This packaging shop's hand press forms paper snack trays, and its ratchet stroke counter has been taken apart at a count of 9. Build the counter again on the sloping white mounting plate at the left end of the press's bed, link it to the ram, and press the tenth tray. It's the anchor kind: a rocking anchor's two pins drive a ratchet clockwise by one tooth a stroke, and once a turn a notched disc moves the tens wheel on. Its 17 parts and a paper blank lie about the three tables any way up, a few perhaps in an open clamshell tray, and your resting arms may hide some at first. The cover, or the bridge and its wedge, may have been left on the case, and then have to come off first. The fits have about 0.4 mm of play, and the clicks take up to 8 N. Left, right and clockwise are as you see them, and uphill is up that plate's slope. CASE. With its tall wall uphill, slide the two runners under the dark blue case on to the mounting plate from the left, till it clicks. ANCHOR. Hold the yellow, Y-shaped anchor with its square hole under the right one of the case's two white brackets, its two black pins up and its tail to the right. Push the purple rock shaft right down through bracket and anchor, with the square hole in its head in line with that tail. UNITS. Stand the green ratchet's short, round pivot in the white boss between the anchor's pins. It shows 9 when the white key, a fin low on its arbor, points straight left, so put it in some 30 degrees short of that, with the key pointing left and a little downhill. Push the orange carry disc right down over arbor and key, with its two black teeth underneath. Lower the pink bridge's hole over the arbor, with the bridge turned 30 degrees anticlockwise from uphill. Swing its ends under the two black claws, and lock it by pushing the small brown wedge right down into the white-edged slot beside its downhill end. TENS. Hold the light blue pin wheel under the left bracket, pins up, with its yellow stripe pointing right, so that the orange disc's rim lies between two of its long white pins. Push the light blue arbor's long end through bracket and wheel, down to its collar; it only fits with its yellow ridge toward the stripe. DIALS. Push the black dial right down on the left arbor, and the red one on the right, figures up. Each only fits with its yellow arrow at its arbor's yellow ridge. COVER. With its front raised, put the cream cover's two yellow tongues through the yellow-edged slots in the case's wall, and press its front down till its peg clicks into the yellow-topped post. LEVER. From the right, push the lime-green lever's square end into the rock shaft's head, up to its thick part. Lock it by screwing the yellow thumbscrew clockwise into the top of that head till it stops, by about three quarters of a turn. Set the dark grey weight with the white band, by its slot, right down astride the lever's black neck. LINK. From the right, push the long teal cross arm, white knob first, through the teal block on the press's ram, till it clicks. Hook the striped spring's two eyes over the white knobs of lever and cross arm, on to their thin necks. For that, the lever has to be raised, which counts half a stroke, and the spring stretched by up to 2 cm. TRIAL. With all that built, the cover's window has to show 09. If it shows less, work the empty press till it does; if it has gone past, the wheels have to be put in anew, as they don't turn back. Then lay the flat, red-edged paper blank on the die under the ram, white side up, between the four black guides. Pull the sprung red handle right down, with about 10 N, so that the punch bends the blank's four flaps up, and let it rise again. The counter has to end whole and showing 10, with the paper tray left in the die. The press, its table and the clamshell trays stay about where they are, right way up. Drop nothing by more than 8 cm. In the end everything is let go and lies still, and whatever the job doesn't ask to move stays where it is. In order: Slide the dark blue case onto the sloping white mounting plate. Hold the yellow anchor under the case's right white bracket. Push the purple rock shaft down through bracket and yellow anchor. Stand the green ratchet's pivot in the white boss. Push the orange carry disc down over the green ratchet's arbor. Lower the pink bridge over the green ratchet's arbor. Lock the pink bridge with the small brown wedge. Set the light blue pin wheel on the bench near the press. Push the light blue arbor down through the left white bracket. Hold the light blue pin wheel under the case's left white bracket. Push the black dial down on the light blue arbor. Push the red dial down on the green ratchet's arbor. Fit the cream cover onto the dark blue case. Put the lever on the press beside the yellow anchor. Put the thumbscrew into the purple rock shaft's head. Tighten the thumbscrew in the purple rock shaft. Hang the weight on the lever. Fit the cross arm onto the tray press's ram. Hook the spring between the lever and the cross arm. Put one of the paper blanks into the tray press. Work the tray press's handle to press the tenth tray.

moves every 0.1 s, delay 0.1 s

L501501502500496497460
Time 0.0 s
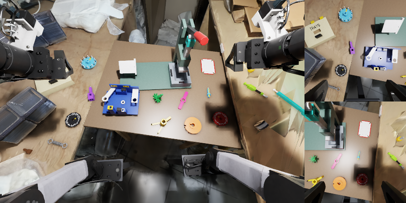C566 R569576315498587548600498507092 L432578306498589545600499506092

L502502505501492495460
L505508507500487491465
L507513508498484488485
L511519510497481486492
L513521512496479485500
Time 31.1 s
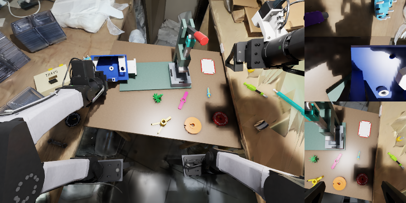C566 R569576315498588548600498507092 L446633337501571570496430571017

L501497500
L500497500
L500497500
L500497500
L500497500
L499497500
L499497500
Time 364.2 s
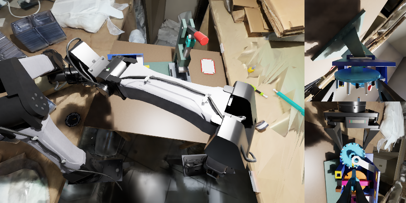C566 R458605325471569566493430571007 L447624342586534539495430572065

L500498501503500505490
L501496502503500504490
L501495503502500503490
L502493503502499503490
L503492504502499503490
L503492505502499503490
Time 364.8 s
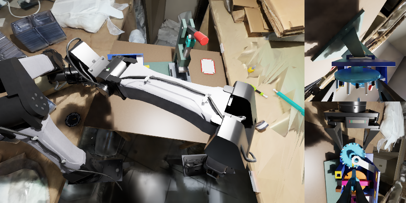C566 R458605325471569566493430571007 L447624342586534539496430571065

L504491505502500503490
L504491506503500504490
L505490507503500504490
L506490507503500504490
L508490507503500504490
L500500500500500500490
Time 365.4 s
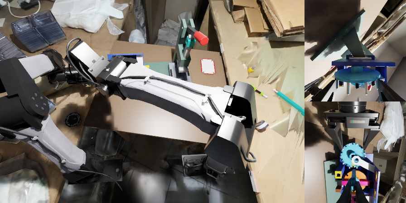C566 R458605325471569566493430571007 L447624342586534539495431572065

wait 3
L500499501502500501490
L499499501503499502490
L500498499503499502490
L502497495
L501497495
L501497496
L501494497503499502490
L501492497505499502490
L502494496502499502490
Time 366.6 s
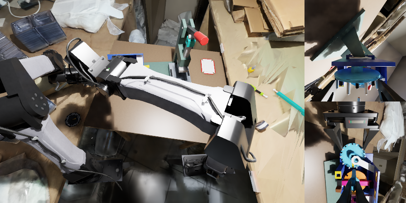C566 R458605325471569566493430571007 L447624342586533539494430571066

L502496496499499503490
L502496496497499503490
L502496497496499503490
L502494498497500502490
L503491499
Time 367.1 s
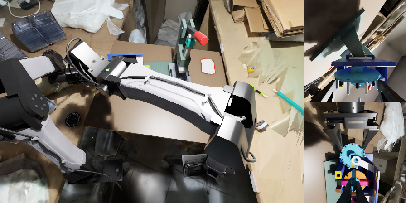C566 R458605325471569566493430571007 L447624342586532539494430571065

L502489501501500503490
L502487503505500502490
L502488504506500502490
L502489505507500502490
L503491503504499502490
L504493501501500502490
L504492500
L504491499500500502490
L504491500
L504490501
L503490502
L503490504502500502490
L503490504502500503490
L503490504502500503490
L503490503502500502490
L503490503502500502490
L503490503502500502490
L504490503
L504490503
L504490503
L504489502503500502490
L503488502505501502490
L503487501505501502490
L503486499505500502490
L503487498505500502490
L502487497504500502490
L503487497504500502490
L503487497504500502490
L503487497504500502490
L503487497504500502490
L503487497504500502490
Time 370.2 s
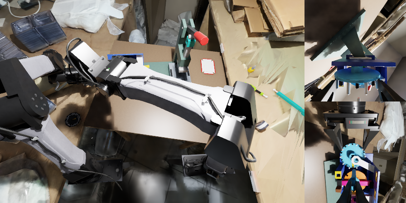C566 R458605325471570566493430571007 L447624342586533539494431572066

L502488497503500502490
L502490498
L502491498
L502491498501500497490
L502491498501500497490
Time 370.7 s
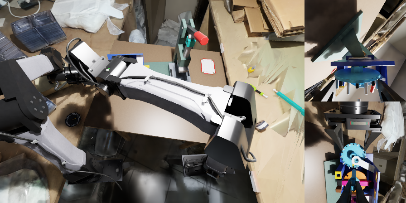C566 R458605325471570566493430571007 L447623342584537540498428570066

L502492498501500497490
L502492498501501497490
L502492498501501496490
L502492498501501496490
L503491499501501495490
L503491500501500493490
L504491501501500494490
L505491501501501494490
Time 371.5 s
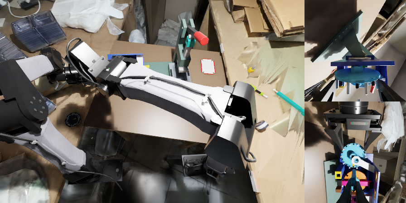C566 R458605325471570566493430571007 L447623342584537540498429570066

L504492501501501496490
L504493502501500497490
L504493502501500497490
L504494502501500497490
L506491503502501496490
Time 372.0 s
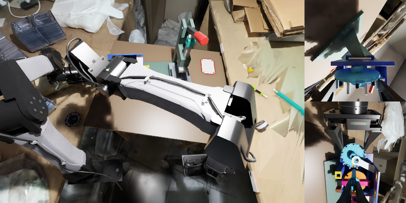C566 R458605325471570566493430571007 L447623342584537541496430571066

L508488503503502495490
L508488504503502495490
L509488504503502496490
L509489504503501497490
L508491504502501497490
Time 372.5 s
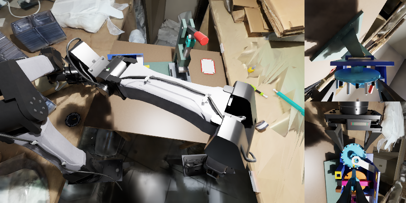C566 R458605325471570566493430571007 L448623342584537541496430571066

L507492503501501497490
L507493503501501497490
L509490504502502496490
L511487504503503495490
L510489503503503496490
